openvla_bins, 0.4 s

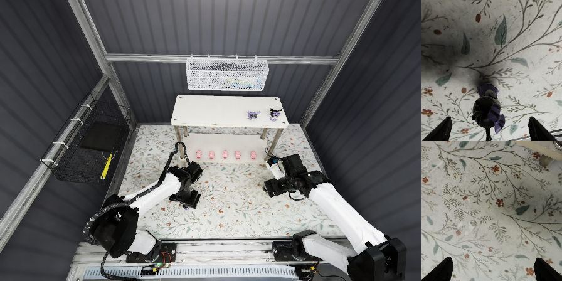R 279 203 813, -22 30 93, 92 -26 30, 82. L -112 283 826, 0 63 77, 95 25 -20, 77. Camera 885, 1 -64 -77

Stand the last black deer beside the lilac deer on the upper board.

85 132 135 130 92 112 223 98 100 112 158 135 112 211
